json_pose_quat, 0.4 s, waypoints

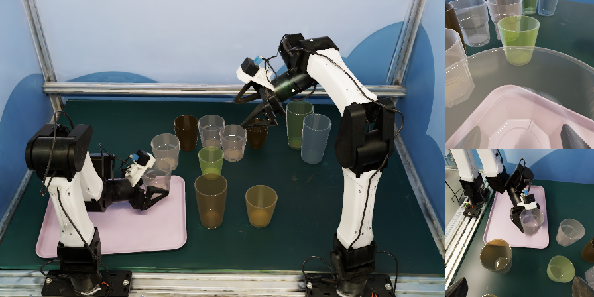R 287 -55 310, -13 84 -53, 99 17 2, 97. L 291 173 53, 53 -77 -36, -82 -57 0, 74. Camera -622 -20 963, 76 1 -65, 2 -100 0
{"right": {"position": [0.287, -0.055, 0.310], "rotation": [0.366, -0.561, -0.671, -0.320], "gripper": 0.097}, "left": {"position": [0.291, 0.173, 0.053], "rotation": [0.263, 0.731, -0.380, 0.501], "gripper": 0.074}}

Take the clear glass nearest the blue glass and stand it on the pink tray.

{"right": {"position": [0.332, -0.049, 0.275], "rotation": [0.284, -0.693, -0.556, -0.360], "gripper": 0.098}, "left": {"position": [0.288, 0.172, 0.028], "rotation": [0.274, 0.728, -0.383, 0.498], "gripper": 0.098}}
